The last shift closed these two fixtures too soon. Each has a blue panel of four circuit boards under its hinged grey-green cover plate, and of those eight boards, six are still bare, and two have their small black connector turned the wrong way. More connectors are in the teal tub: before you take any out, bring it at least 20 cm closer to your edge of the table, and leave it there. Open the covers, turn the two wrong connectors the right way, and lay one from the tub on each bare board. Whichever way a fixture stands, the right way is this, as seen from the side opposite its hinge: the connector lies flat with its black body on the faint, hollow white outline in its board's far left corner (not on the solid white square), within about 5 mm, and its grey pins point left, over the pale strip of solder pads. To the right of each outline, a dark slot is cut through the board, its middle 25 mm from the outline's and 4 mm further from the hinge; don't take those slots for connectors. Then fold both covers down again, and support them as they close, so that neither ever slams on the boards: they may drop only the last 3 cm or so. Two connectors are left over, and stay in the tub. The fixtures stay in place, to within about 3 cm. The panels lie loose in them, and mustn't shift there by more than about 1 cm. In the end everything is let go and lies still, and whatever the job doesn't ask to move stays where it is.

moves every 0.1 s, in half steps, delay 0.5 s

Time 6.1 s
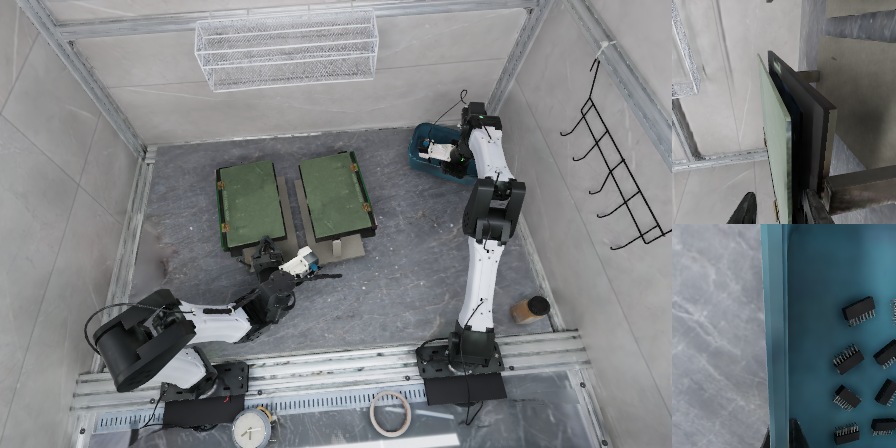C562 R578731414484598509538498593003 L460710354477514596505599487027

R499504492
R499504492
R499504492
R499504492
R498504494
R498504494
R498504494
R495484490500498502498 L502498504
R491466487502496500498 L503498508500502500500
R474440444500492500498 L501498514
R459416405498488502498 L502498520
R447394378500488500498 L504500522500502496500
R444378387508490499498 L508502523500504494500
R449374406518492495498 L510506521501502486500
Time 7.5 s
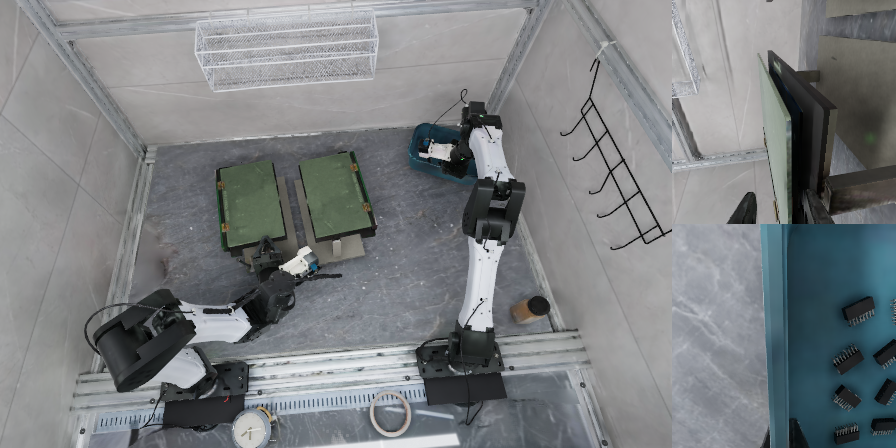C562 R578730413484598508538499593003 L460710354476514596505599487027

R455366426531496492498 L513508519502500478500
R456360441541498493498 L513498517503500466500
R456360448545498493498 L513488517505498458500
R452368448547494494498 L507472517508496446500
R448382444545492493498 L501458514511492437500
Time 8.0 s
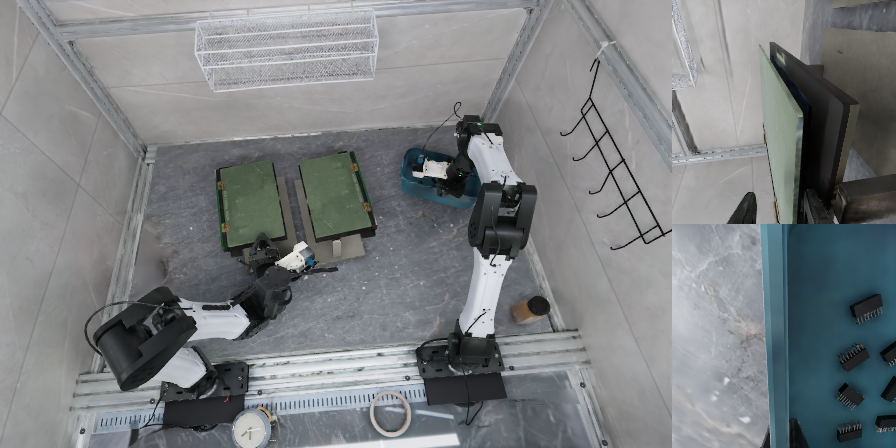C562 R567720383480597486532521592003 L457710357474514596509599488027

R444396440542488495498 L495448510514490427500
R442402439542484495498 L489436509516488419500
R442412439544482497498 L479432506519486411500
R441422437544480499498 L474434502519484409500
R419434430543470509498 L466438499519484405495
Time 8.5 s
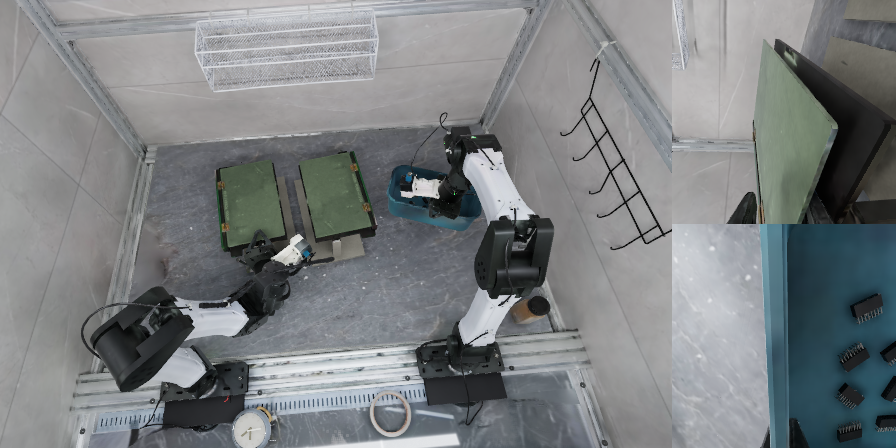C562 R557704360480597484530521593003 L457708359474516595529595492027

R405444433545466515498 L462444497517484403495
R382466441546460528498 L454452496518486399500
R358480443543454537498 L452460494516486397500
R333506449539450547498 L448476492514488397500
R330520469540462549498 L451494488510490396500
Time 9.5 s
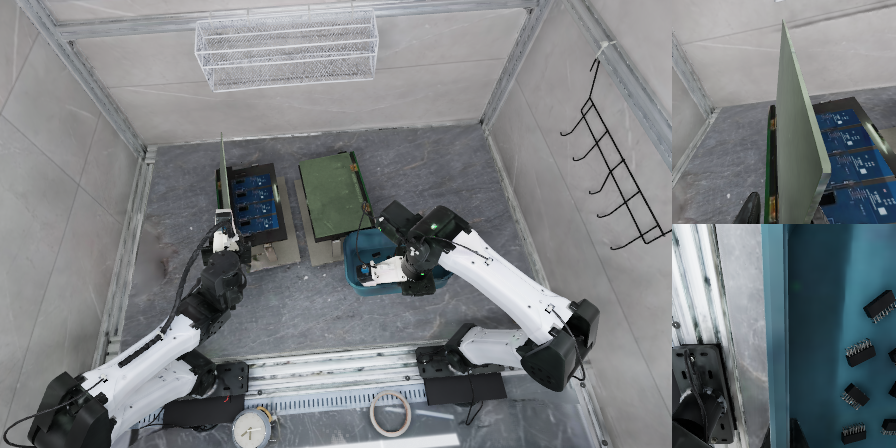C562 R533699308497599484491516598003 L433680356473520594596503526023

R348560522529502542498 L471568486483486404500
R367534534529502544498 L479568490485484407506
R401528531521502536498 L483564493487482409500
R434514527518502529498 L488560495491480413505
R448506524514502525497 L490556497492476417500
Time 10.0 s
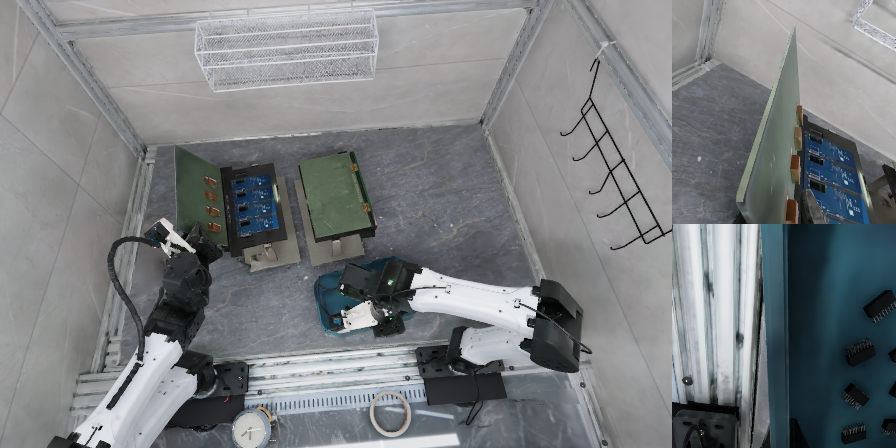C562 R521720294501599484481516597003 L412684352472531591573446541024

R456500521512500521497 L496550500494476427505
R460494519510500521497 L500550500493476433500
R461492517509500519497 L504540502496480446500
R463492517509500519498 L506532502498484454500
R463492515509500519498 L508526503497488466500
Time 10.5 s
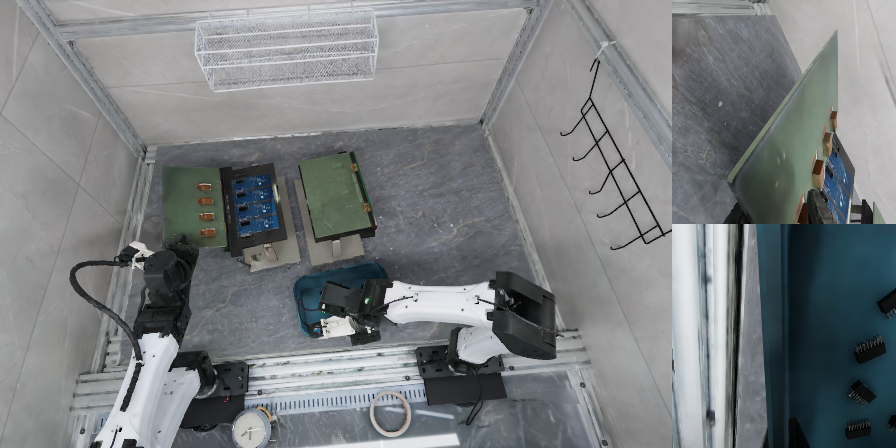C562 R510728296491599493481505598003 L401698348476550583525421555032

R463492515509500519498 L508522503498492474500
R463492515509500519498 L510516503497498484500
R463492515509500519498 L510512503497502490500
R463492515509500519498 L510508503498504496500
R463492515509500519498 L508508503496506498500
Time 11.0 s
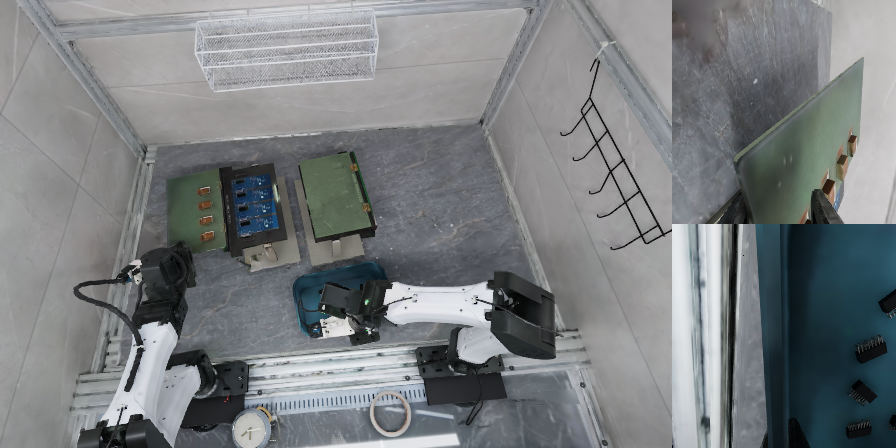C562 R510729296491599493481505598003 L398708347481560578488420559035

R463492515509500519498 L508506503496506500500
R463492515509500519498 L508506503496506500500
R463492517509500519498 L508504503498506500500
R463492515509500519498 L506500502
R463492515509500519498 L504498502
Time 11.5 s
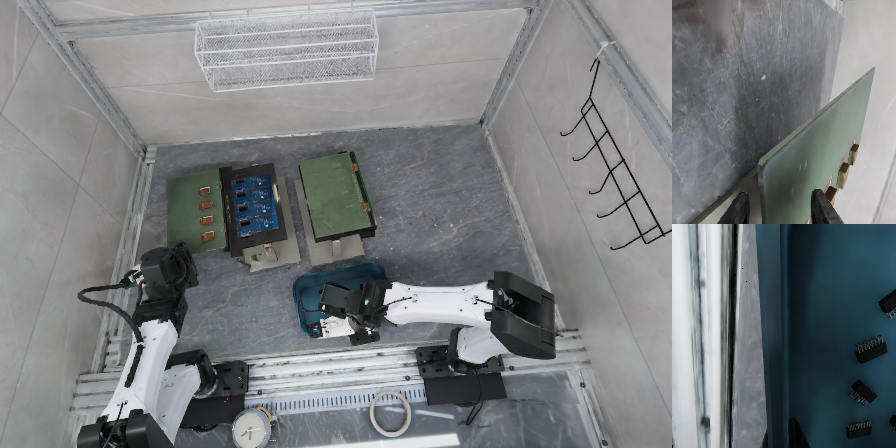C562 R510729296491599493481505598003 L398710347482561577480421558035

R463492515509500519498
R463492515509500519498
R463492515509500519498
R463492517509500519498
R475496508508500521498 L501508484494498500513
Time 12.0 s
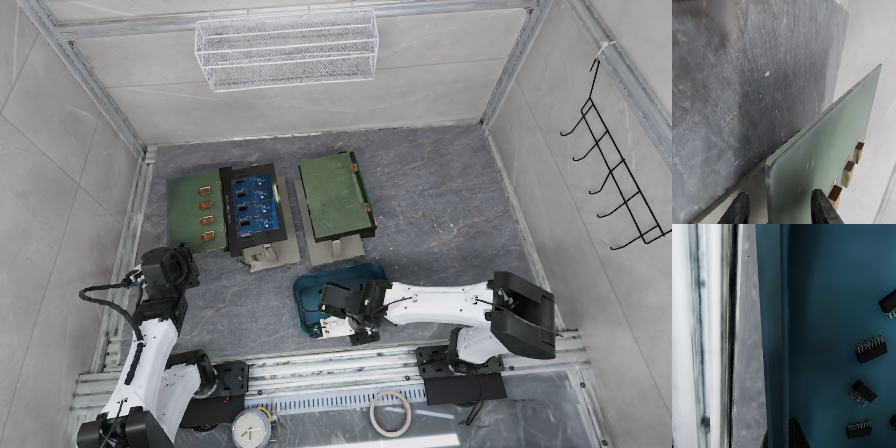C562 R510729296491599493481505598003 L399711347484562576480422560035

R490500501508502521498 L505518466490498499513
R492504501508502521498 L509508455496498500508
R488502501505504518498 L512498447502500500500
R478498500501504518498 L509506457
R476498500499504516498 L506518470494498500500
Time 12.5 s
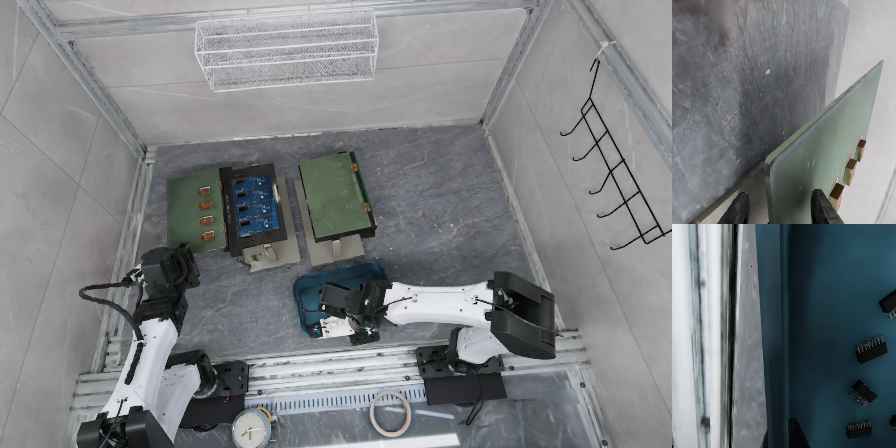C562 R510729296491599494480504598003 L399711347485563576482422560040

R474498500499504516514 L503528482488498497500
R474496500497504516514 L503530486488498497500
R472494502499502518510 L501526488490498497500
R445476516508502529500 L499522490492498497500
R432468523511500535500 L499518490494498500500
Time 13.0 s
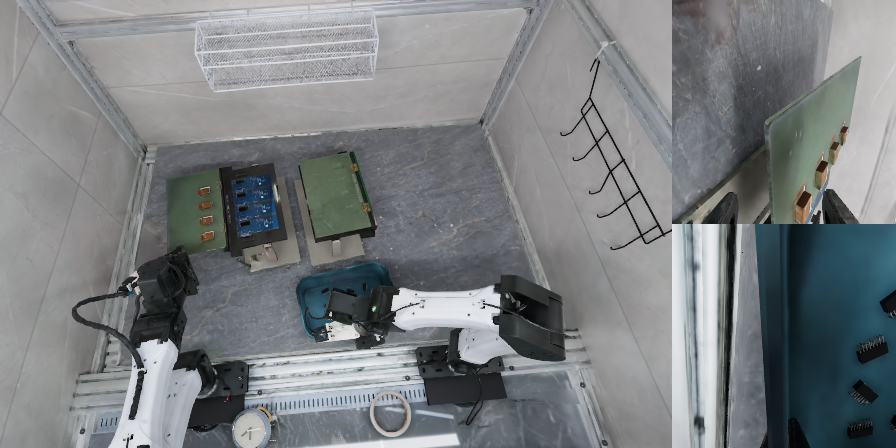C562 R512731296490599498479500598003 L401706341484557580483418555048

R432468525513500535500 L498514494
R442468522512500531512 L500506496
R454470519510500523512
R471464514507500515507
R481458513507500511500 L498496502
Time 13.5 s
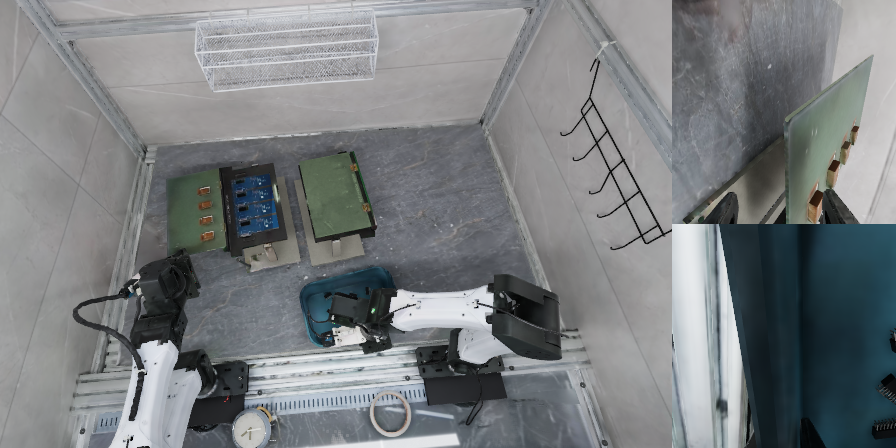C562 R518734293498600491481508598016 L401709340485561578482421559048

R480436521513500513500
R480424531519502513500
R459400567546504524500
R440382602570506533500
R424376633601510540500
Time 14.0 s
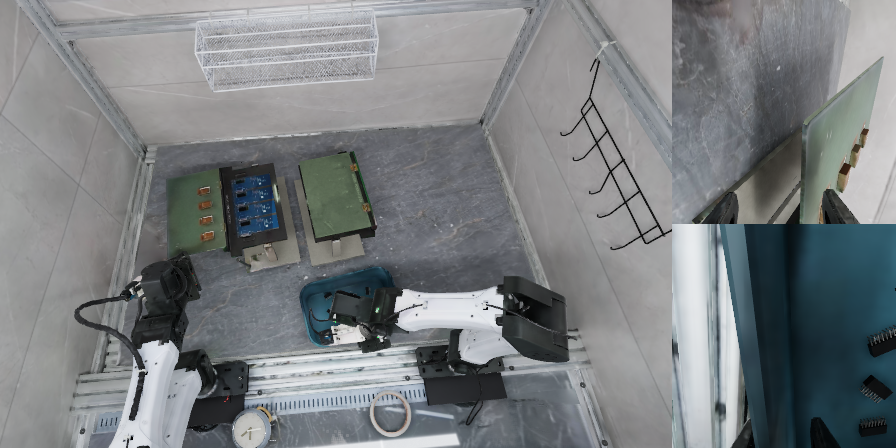C562 R517730293493600493481506598027 L401710339484562577482422560048

R412374650625512542500
R412390654636518536500
R418400654640526533500
R437418644629536522500
R446422628621542519500
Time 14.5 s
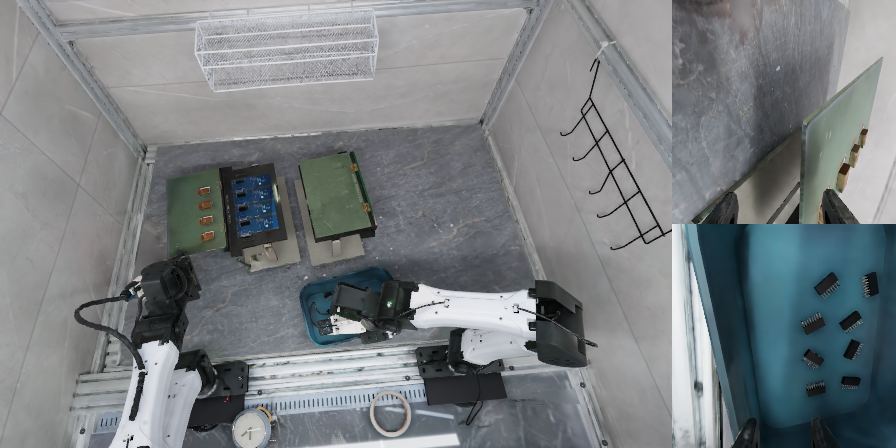C562 R513716302484597516484482597027 L401710339484562577482422559048

R449426610601542518500
R455436595585542519500
R472448582563538519500
R491460569545532517500
R502458550531524520500
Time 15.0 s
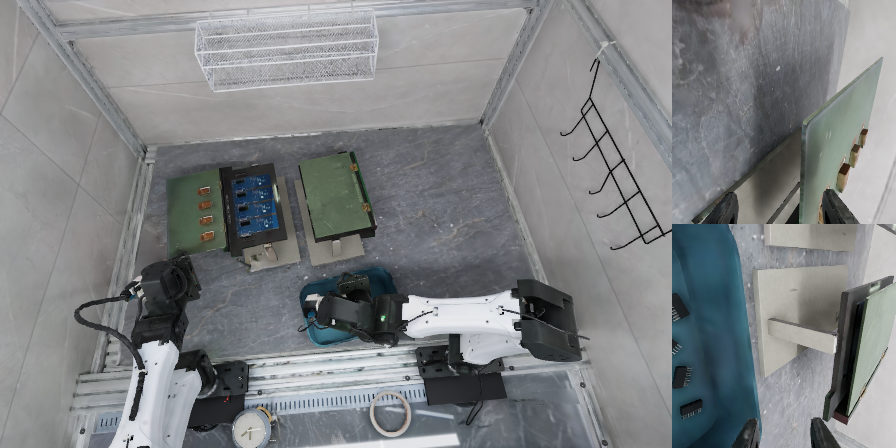C562 R503713327483563576487422562027 L401710339484562577482422559048

R503462534523518520500
R502466520517512517500
R501472512515510515500
R503476510513510515500
R503478508513510515500
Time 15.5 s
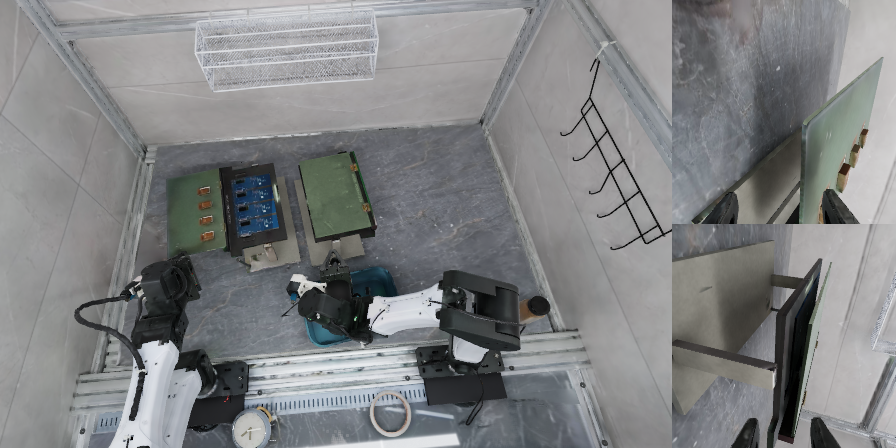C562 R497714342495536593491407536027 L401710339484562577482422560048

R503478508511510515500
R503480508511512513500
R501480508511510513500
R500482506509508513500
R496482504507504515500
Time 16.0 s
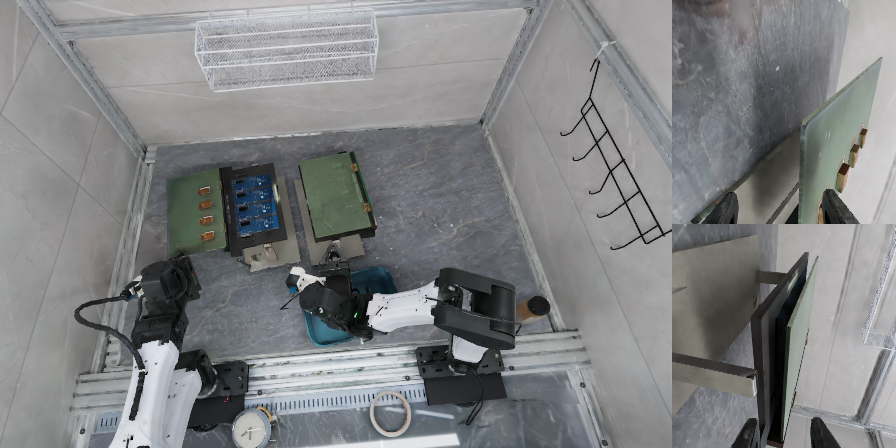C562 R497712344495534594493406533027 L401710339484562577482421559048

R496486502503502512500
R496492502501500508500
R496496500
hold
hold
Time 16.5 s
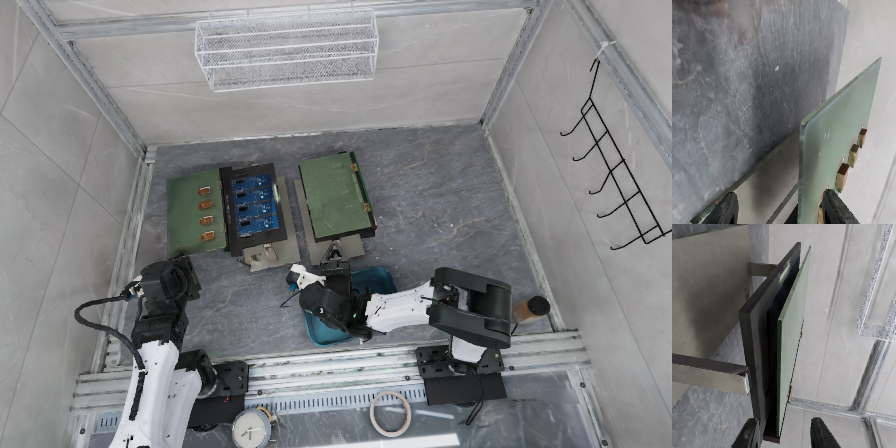C562 R498711345499529596497404529027 L401710339484562577482421559048

hold
R493502514500496502500
R490504527500494504500
R491512537500496502500
R493524538
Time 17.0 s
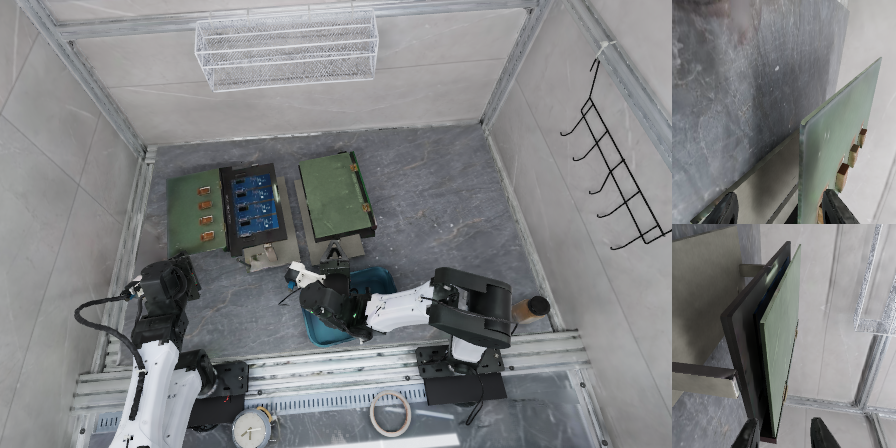C562 R497710345498528596500404528027 L401710339484562577482421559048

R492524525496494496500
R491518515496492496500
R490510505496492498500
R488508501498492498500
R488510501498492498500
R490510499498494498500
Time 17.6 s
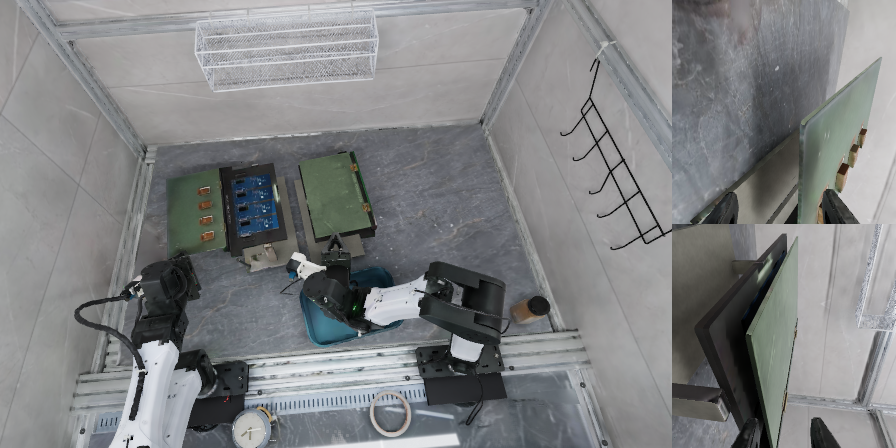C562 R498711352501528596502404527027 L401710339484562577482421559048

R490510499496494496500
R492510499496494496500
R492510499496494496500
R494508500498496496500
R498506500
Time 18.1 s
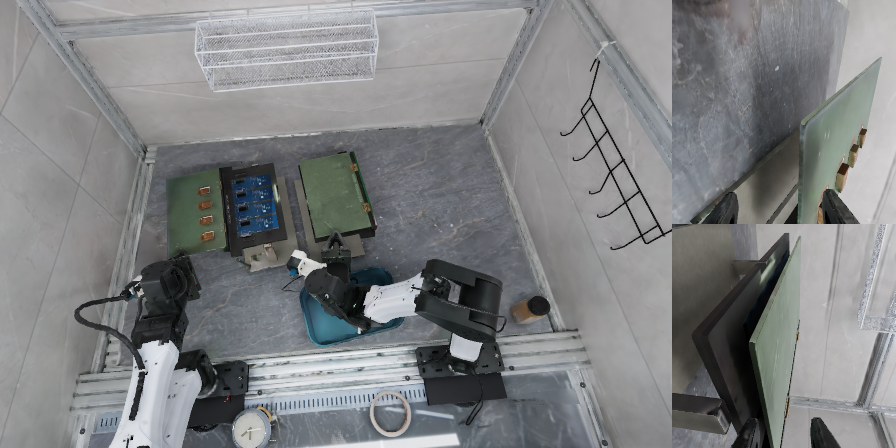C562 R498711353500527596503404527027 L401710339484562577482421559048

hold
hold
hold
hold
R500498502
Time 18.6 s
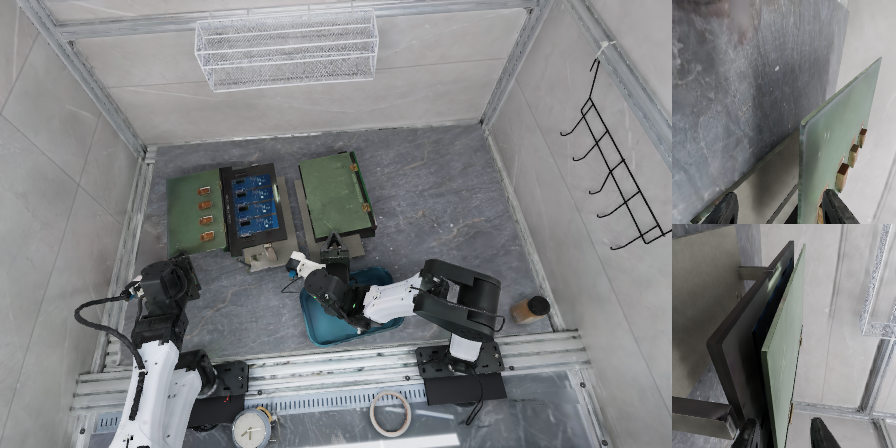C562 R497712353498529596501404529027 L401710339484562577482421559048

R498498506
R497498510500498502500
R497498514
R495496516
R495498516
R493498515500500506500
R493498514501500512500
R493496514500502520495
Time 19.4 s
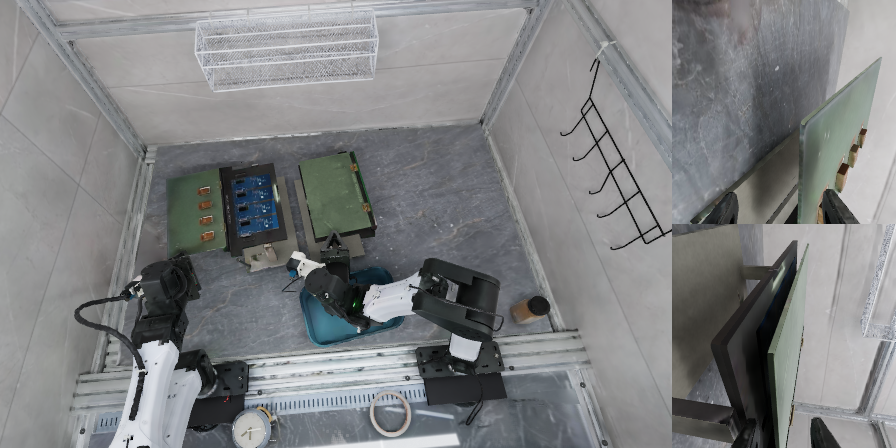C562 R497713354498529596500404529027 L401710339484562577482421559048

R491494513500504530495
R493486514497506542500
R493476514496508550500
R497460514497510562500 L502514470490496501500
R501444514497512570500 L504528442480492502500
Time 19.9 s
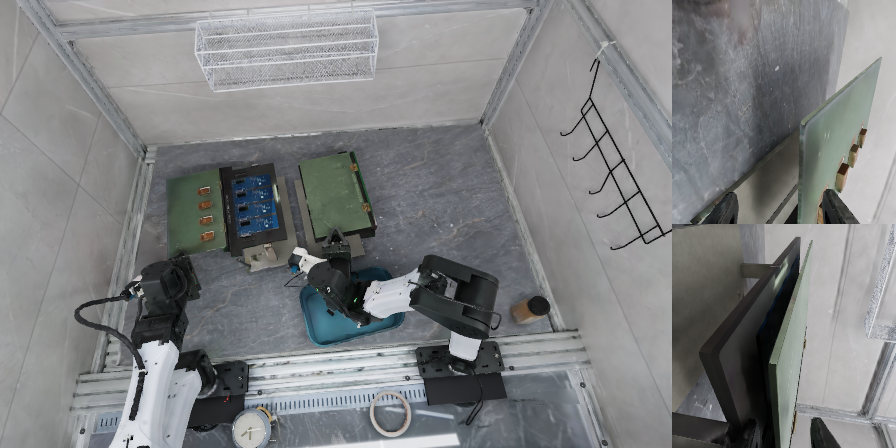C562 R498714357498530595501405530026 L401710339484562577482421559048

R507426513498512582500 L549522438469510508500
R511414511497514590500 L588510445465528511500
R521406514499518598500 L624504455457546515500
R531404516498520604500 L626504455452548518500
R542408521498522608500 L626512455450546526494
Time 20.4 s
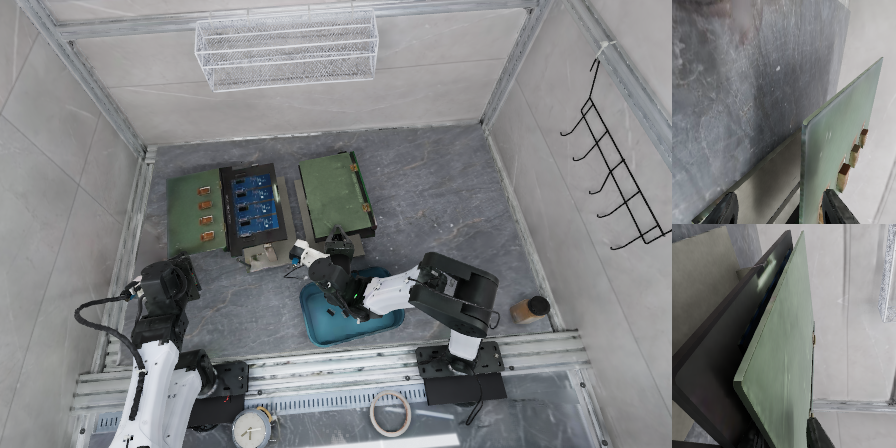C562 R498713359496532595524408532023 L402710338484563576483422560048

R548412522497522612500 L624516457451544532494
R557422520497522614500 L622516457459542541493
R561436517497520616500 L617514459465540543500
R565452515495518618500 L614520455470538550494
R567464515495516618500 L610524454474538554500
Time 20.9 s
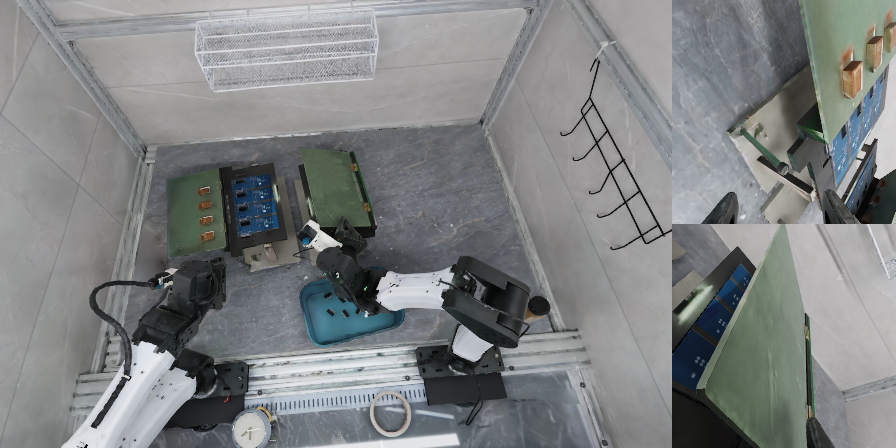C562 R500701360488531594568433531023 L431707335507576565514435575046

R569476515493516618500 L606540454475538558494
R571486515493516620500 L600556457475536562500
R567500513493516618500 L583582460477532562500
R561512511491514616500 L569602465479530563500
R553524510489514614504 L528602470484524555500
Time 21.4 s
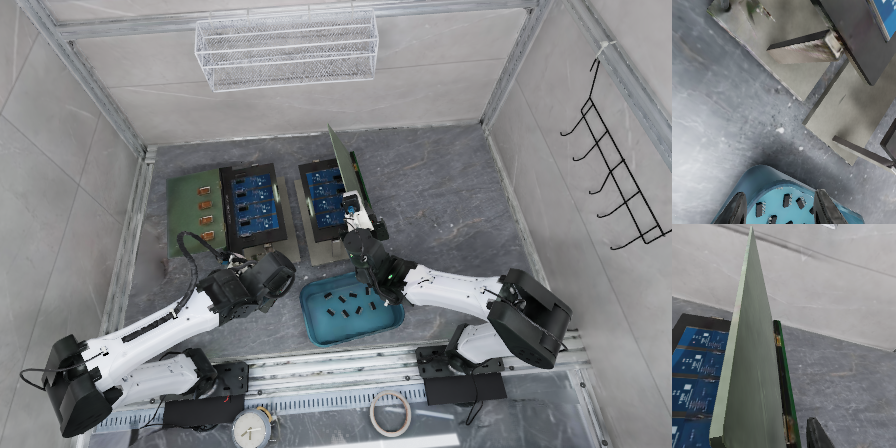C562 R511687366484523596598491519023 L467709330508590542555461574036

R547526510487516611500 L498590478488518547500
R536526507488516609500 L467560483493510536500
R530526506486518605500 L459540491496506528500
R524526504484522599500 L458524495498504522500
R520526504483524593500 L456522493498504522500
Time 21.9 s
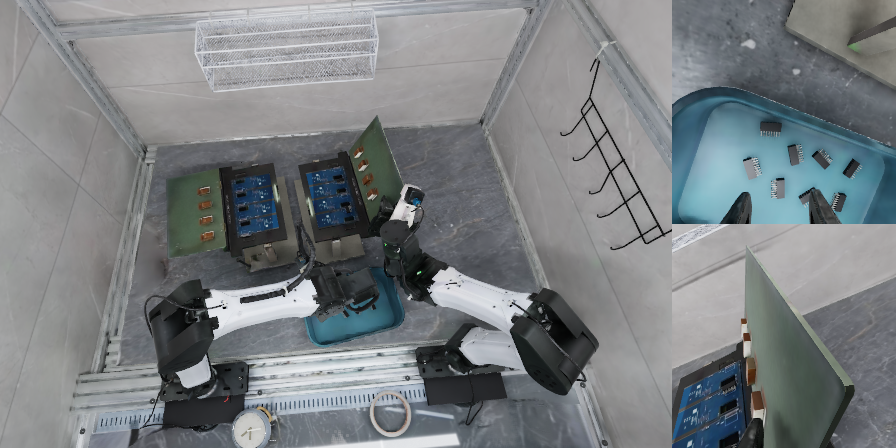C562 R530689371487521597585552500024 L496725325491595530579489561033

R516524503486524583505 L452522492498504524500
R514530503484524573505 L449522490496502526500
R508528503485520559500 L447520490496502526500
R504526502488518547500 L447518490496502526500
R502516500491514535500 L449516490498502524500
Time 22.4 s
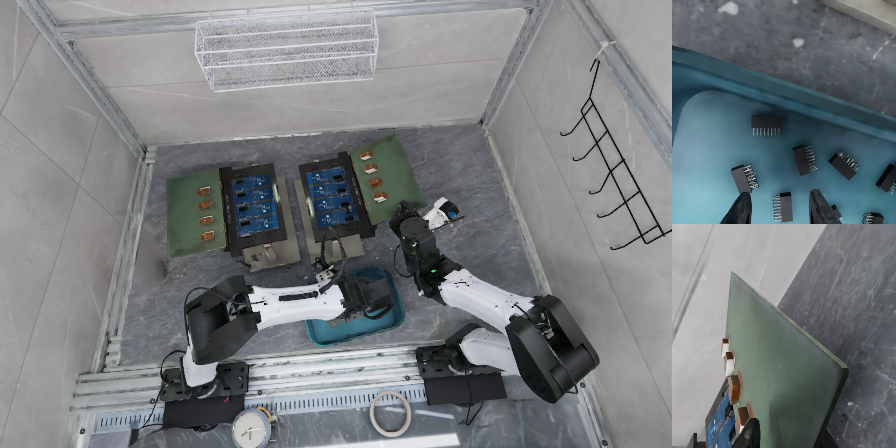C562 R541697373490527596542589480027 L498732324486595528581494558033

R500512500494512528500 L449516490498502524500
R500508500497508518500 L453514490498502524500
R498506500497504510500 L462508493499502518500
R498502500500502506500 L474502496499502512500
L484498497499500508500
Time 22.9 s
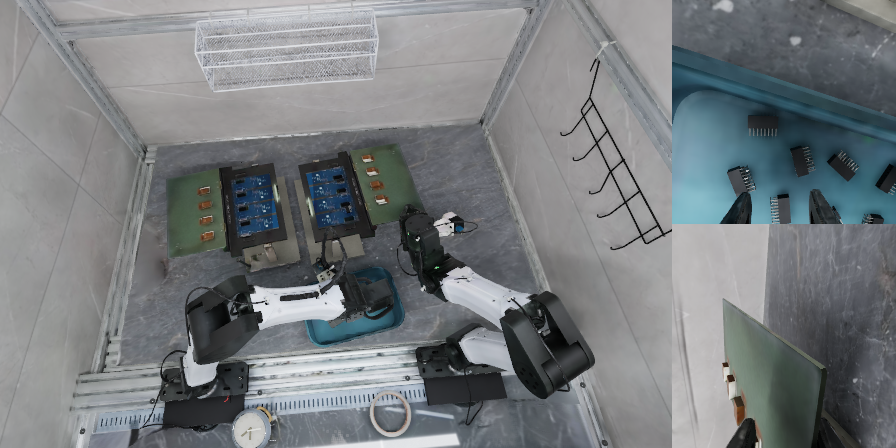C562 R546704374493533594507594468031 L498733324486595528581495558033

L494496500
hold
L504496500
L506498500
L508498501
